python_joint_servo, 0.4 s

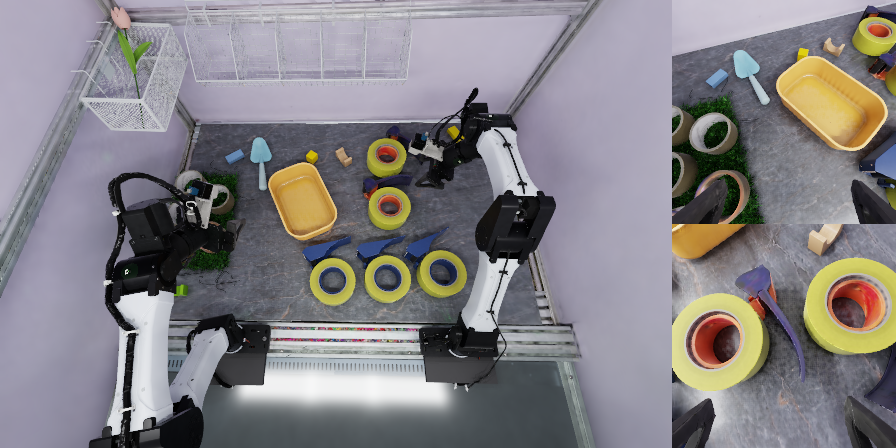R joints -2 131 120 -76 -35 -77, 461 -221 122, 8 58 -81, 97 -23 -7, 90. L joints 12 51 54 -48 23 21, 266 287 233, 71 -26 -66, -34 -94 1, 90. Camera 0 0 851, 38 3 -93, 2 -100 -3
right.servo_j([-0.037, 2.278, 2.102, -1.330, -0.619, -1.343])
right.gripper.move(0.090)
left.servo_j([0.204, 0.888, 0.941, -0.841, 0.406, 0.368])
left.gripper.move(0.090)

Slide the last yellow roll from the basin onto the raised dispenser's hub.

right.servo_j([-0.042, 2.206, 2.120, -1.376, -0.603, -1.351])
right.gripper.move(0.091)
left.gripper.move(0.091)
